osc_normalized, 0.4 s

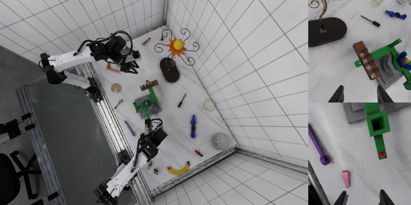R 237 -186 140, 1 25 -97, 94 -33 -8, 44. L 350 209 223, 51 -54 -67, -51 -82 26, 44. Camera 297 -149 976, 8 16 -98, 89 -45 0

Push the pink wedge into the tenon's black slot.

[-0.172, 0.061, -0.149, -0.405, 0.074, 0.093, 0.10, 0.089, 0.256, 0.177, -0.200, -0.093, -0.224, 0.12]
